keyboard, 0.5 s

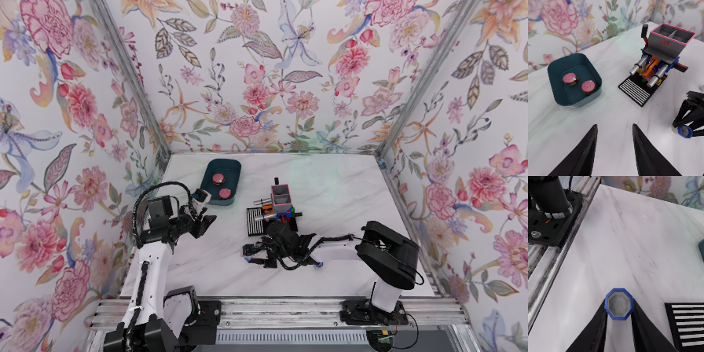R -37 821 291, -78 63 2, -10 -16 98, 29. L -186 696 394, 52 57 64, 78 0 -63, 47. Camera 882, 1 77 63, 100 -1 0

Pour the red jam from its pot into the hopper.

R> f17 s23 k5 q2 j5 x29
